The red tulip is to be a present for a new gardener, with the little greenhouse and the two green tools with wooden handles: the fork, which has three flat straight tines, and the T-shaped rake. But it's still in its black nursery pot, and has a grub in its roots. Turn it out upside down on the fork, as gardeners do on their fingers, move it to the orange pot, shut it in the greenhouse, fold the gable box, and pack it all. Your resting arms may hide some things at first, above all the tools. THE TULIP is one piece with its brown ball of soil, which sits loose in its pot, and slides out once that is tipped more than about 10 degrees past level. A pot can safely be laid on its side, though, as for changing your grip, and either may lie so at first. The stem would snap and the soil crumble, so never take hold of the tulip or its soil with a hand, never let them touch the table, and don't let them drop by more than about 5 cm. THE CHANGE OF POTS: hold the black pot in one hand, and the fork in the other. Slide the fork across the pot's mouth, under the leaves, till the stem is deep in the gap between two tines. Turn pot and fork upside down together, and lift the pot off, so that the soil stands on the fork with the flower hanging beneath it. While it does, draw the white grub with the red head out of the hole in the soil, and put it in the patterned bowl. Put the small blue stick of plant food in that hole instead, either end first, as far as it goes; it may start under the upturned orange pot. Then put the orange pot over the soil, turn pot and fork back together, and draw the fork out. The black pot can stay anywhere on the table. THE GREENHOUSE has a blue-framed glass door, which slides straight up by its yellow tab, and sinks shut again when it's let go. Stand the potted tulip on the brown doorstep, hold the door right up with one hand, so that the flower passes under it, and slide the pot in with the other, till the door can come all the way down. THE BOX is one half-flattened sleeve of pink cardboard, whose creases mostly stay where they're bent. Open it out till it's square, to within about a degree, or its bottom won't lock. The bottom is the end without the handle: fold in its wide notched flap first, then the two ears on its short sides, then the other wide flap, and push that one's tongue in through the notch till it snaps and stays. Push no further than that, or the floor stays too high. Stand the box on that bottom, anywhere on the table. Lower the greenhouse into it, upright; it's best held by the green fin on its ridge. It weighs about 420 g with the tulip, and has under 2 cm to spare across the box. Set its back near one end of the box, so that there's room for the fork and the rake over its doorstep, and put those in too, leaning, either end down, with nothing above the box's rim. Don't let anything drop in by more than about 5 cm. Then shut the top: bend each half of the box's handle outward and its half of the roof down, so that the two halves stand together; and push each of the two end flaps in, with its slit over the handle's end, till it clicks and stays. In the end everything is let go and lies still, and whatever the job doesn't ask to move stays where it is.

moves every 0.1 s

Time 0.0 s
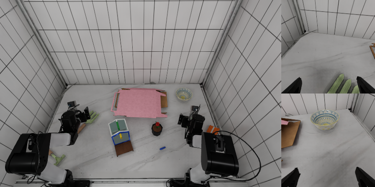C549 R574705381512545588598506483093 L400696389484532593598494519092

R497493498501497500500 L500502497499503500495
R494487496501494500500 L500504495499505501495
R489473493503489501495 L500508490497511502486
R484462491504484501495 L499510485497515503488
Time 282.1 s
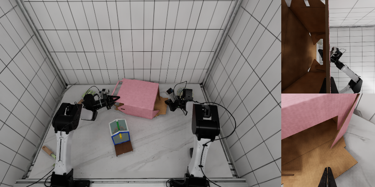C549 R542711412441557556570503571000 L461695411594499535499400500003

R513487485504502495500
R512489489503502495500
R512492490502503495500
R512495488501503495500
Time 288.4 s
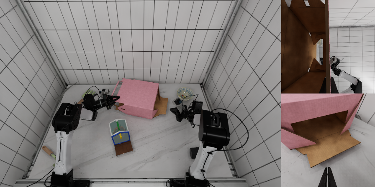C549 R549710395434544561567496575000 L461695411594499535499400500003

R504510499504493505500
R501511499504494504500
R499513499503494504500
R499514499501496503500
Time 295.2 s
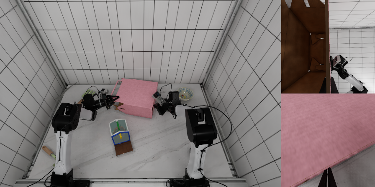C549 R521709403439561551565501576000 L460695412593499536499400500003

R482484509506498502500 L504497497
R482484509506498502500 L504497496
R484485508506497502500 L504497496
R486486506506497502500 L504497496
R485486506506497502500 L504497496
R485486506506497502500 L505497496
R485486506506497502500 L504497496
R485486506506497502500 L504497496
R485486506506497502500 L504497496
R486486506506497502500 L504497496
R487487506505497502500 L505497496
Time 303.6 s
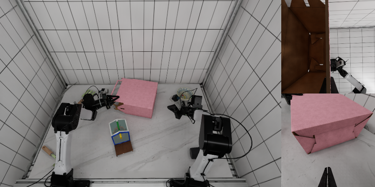C549 R542698391429545553558497581000 L460695412593499536500400499003

R521508485495505496500 L504498496
R522508485495505496500 L504498496
R519508486494505496500 L504498496
R516509487494505496500 L504498496
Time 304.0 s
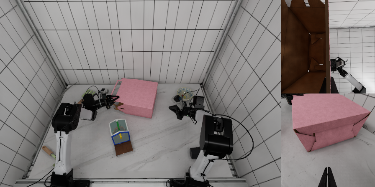C549 R544697390428545553558497581000 L460695412593499536500400499003

R514509488494505496500 L504498496
R514509489495505496500 L504498496
R515509490495505495500 L504498496
R515509490495505495500 L504498496
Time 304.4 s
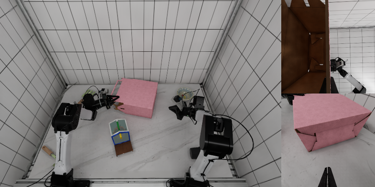C549 R544698390428545553558497582000 L460695412593499536500400499003

R515509490494506495500 L504498496
R515508490494506496500 L504498496
R515508491494506496500 L504498496
R515508491494506496500 L504498496
R515508491494506496500 L504498496
R515508491494506496500 L504498496
R515508491494506496500 L504498496
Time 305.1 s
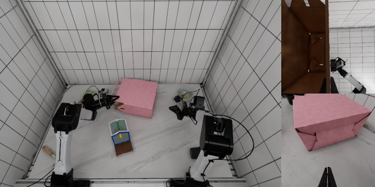C549 R545697389428545553559497581000 L460695412593499536500400499003

R513509491495505496500 L504498496
R509510493496504496500 L504498496
R505509496497503496500 L504498496
R504507498497502497500 L504498496
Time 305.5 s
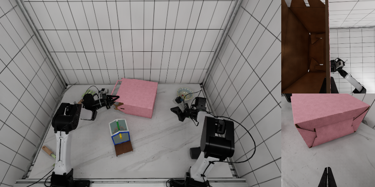C549 R547698387430548554561499580000 L460695412593499536500400499003

R504505499498502497500 L504498496
R503504500499502497500 L504498496
R504503501499502497500 L504498496
R503503500 L504498496
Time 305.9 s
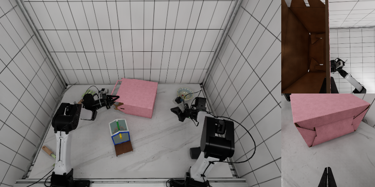C549 R547699387431548554561499579000 L460695412593499536500400499003

R503503500 L504498496
R503503500 L504498496
R503503500 L504498496
R503503500 L504498496
R503503500 L504498496
R503503500 L504498496
R503503500 L504498496
R502503500 L504498496
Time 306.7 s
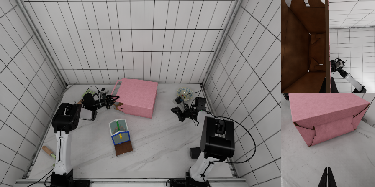C549 R547699387432550554561499579000 L460695412593499536500400499003

R502502500 L504498496
L504498496
L504498496
L504498496
L504498496
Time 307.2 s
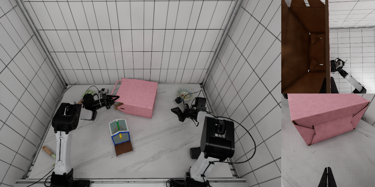C549 R548700387433550554562498579000 L460695412593499536500400499003

L504499496500501500514
L504500496500501500505
L504502496499501500513
L503494499501500499507
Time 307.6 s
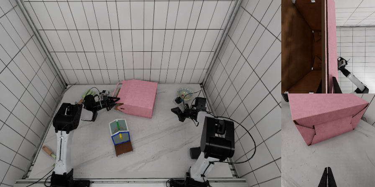C549 R548700387433550554562498579000 L461700410594503534502400501014

L503486502504499498522
L503478505507499497515
L504477506508499497523
L506476507508498497516
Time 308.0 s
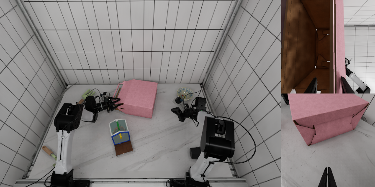C549 R548700387433550554562498579000 L461704409594504533503400503043

L506476508509498496524
L505476509509498496516
L504476511509497496524
L502474511510497496516
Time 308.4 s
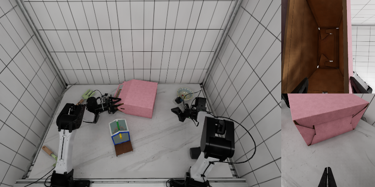C549 R548700387433550554562498579000 L463708409595505532504400504073

L502475511510497496519
L503475511510497496511
L503474511510497496509
L503477511508497496500
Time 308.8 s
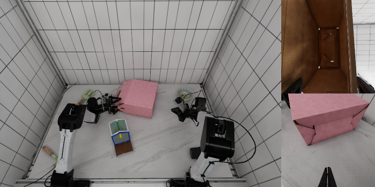C549 R548700387433550554562498579000 L463709410595503531503400501089

L502481511507496496500
L502484511506496496500
L502486510505495497500
L501488510504495497500
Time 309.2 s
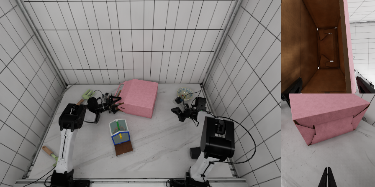C549 R548700387433550554562498579000 L464708410595501530502400498090

L498490510501494497500
L496491511500494497500
L494493511498493497500
L494493511498493497500
L494493511498494497500
L496493510498494497500
L496493510498494497500
L497493510498494497500
L496493510498494497500
L496493510498494497500
L496493510498494497500
L496493510498494497500
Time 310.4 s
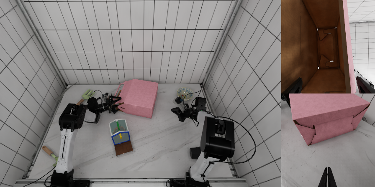C549 R548700387433550554562498579000 L464708411595501530502400498090

L497493510498494497500
L497493509499495498500
L498492507500496498500
L498493507501496499500
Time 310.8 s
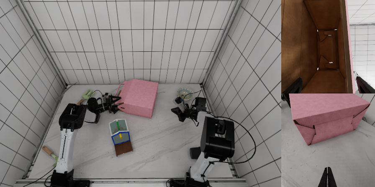C549 R548700387433550554562498579000 L463708411595501532501400500090

L498492506501496499500
L498493506501496499500
L498493506501496499500
L498493506501497499500
L498492506501496499500
L498493506501496499500
L498493506501497499500
L497493506501496499500
L497486507502497499500
L497479507503497499500
L496476507503498499492
L495472507503499499492
L495466507504499498489
L494458508506499498494
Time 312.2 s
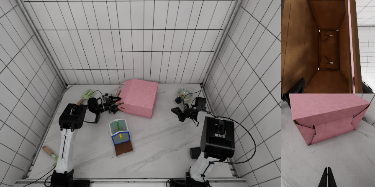C549 R548700387433550554562498579000 L463710412595503532502400503079

L493453509507499498492
L494447509507499498495
L494442509509499498489
L495438509510500497491
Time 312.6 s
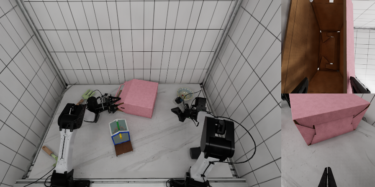C549 R548700387433550554562498579000 L462709413594504533502400507067

L495438509511500497485
L495439509511500497490
L495440507511500498487
L496440506511500498492
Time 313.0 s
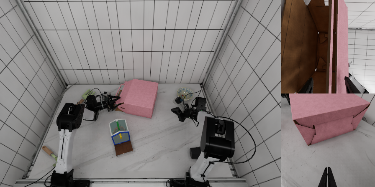C549 R548700387433550554562498579000 L461706414594504534502400507050

L497441505512501498493
L497445505512501498500
L498451504511501498500
L498455503510501498500
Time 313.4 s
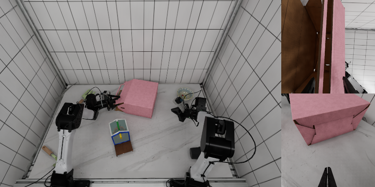C549 R548700387433550554562498579000 L461704414594504534502400508045

L499458502510501498500
L499460501510501498500
L500463501510501498500
L500464501510501498500
L500464501510501498500
L500463501510501498500
L500464501510501498500
L500464501510501498500
L500463501510501498500
L500463501510501498500
L500464501510501498500
L500464501510501498500
L500463501510501498500
L500464501510501498500
L500464501510501498500
L500463501510501498500
L500463501510501498500
L500500500500500500500
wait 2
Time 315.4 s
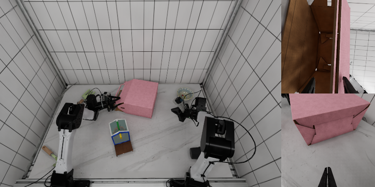C549 R548700387433550554562498579000 L461708414594506533503401511045

L500489501
L500480502505500499500
L500479502506500499500
L500479502505500499500
L500470502508500498500
L500453503513501498500
L500443503515501497500
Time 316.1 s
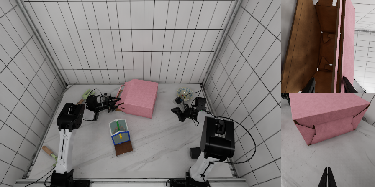C549 R548700387433550554562498579000 L461709414594507533503401512045

L500444503515501497500
L500449502514501497500
L500457501512501498500
L500463501509501498500
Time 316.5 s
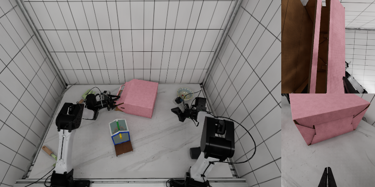C549 R548700387433550554562498579000 L461704414594504533502400507045

L500465501509501498500
L500465501509501498500
L500464501509501498500
L500464501509501498500
L500464501509501498500
L500465501509501498500
L500465501509501498500
L500467501509501499500
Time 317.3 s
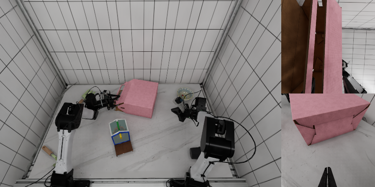C549 R548700387433550554562498579000 L461702414594503533501400506045

L500472501508501499500
L500474501507501499500
L500475501507501499500
L500475501507501499500
L500475501507501499500
L499475501507501499500
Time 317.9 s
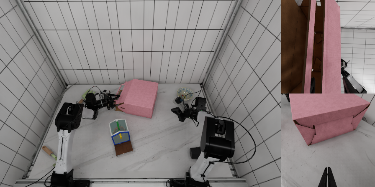C549 R548700387433550554562498579000 L461701414594503533501400505045

L500475501507501499500
L499477502506500499500
L499480502506500499500
L499482502505500499500
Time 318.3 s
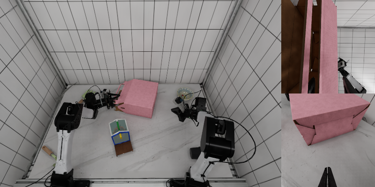C549 R548700387433550554562498579000 L461700414595502533501400504045

L499483502505500499500
L499483502505500499500
L499483502505500499500
L499483502505500499500
L499483502505500499500
L499484502505500499500
L499485502504500499500
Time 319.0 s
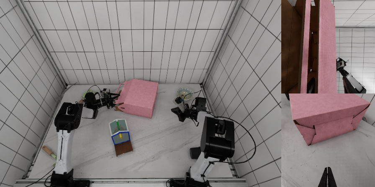C549 R548700387433550554562498579000 L461699414595501533501400503045

L499486501504500500500
L499487501503500500500
L499488501503500500500
L499490501
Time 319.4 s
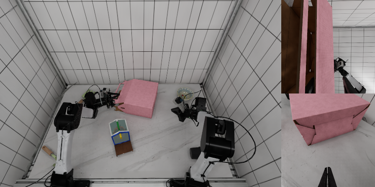C549 R548700387433550554562498579000 L461697414595501533500400501045

L499492501
L499492501
L499492501
L499493501
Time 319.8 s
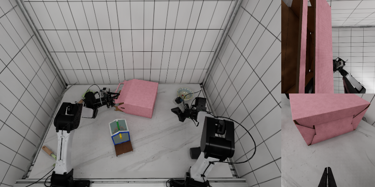C549 R548700387433550554562498579000 L461696414595501533500400501045

L499495501
L499497501
L500498501
L500499501
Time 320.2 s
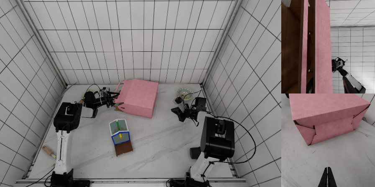C549 R548700387433550554562498579000 L461696414595500532500400500045

L500499501501500500460
L500499501501500500460
L500499501501500500475
L499499501501500500495
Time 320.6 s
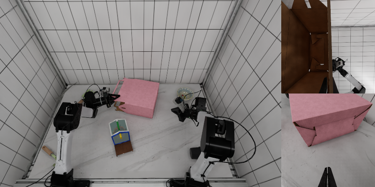C549 R548700387433550554562498579000 L461696414595500532500400500003

hold
hold
hold
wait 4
L499494500501500502498
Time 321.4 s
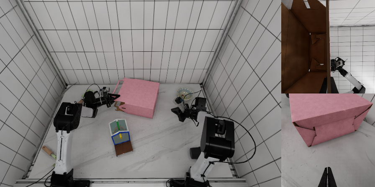C549 R548700387433550554562498579000 L461695414595500532500400500003

L499489499501500505498
L498474495502500511498
L496462492503500516498
L493456488504500521498
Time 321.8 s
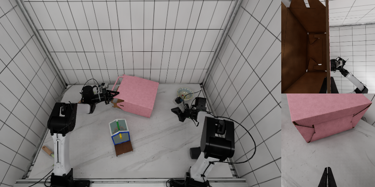C549 R548700387433550554562498579000 L460685414594508532510401495003

L491460486504500524498
L487471487501499527498
L484482486499499528498
L482491485497499529498
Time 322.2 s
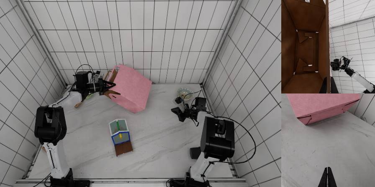C549 R548700387433550554562498579000 L457665413590525536533407483003

L480495483496499530498
L479494481497500530498
L479491480498500530498
L477492478499501529498
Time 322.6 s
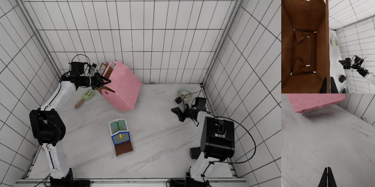C549 R548700387433550554562498579000 L451656412579546540557421479003

L476496478498501529498
L474503477497500529498
L473507477497500529498
L473513478497500529498
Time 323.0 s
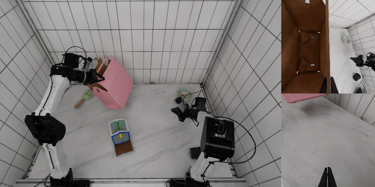C549 R548700387433550554562498579000 L443648407564562546576441475003

L472512478497500529498
L471511474498500529498
L470508470500500529498
L469509463500500529498
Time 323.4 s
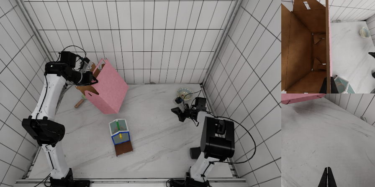C549 R548700387433550554562498579000 L434648401544576548590464475003

L468506458502500528498
L475505466502501521498
L476506469502501521498
L476509471503501522498
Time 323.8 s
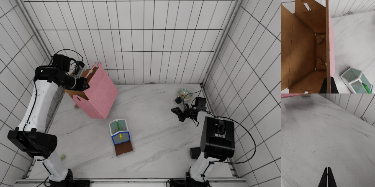C549 R548700387433550554562498579000 L425647389527581552595485474003

L480513477501500519498
L481511474503500520498
L481507473505501521498
L485509477504501518498
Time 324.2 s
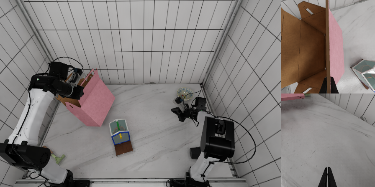C549 R548700387433550554562498579000 L419649379512583554596504473003

L484508475505500520498
L484510474506500521498
L486513478504499519498
L486512476505499520498
